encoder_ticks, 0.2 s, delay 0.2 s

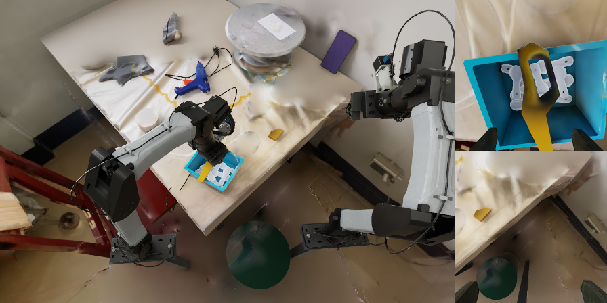R joints -14 76 99 -85 -6 -11, 270 -361 316, 48 -1 -88, -3 -100 0, 92. L joints -42 102 85 -67 0 4, 262 72 128, 8 -8 -99, -73 -69 0, 70. Camera -121 28 870, 47 -1 -88, -7 -100 -2
1890,2916,3172,1086,1981,1924,92,1571,3206,3017,1290,2051,2098,70

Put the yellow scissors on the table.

1890,2916,3172,1086,1981,1924,92,1565,3198,2971,1340,2056,2076,70
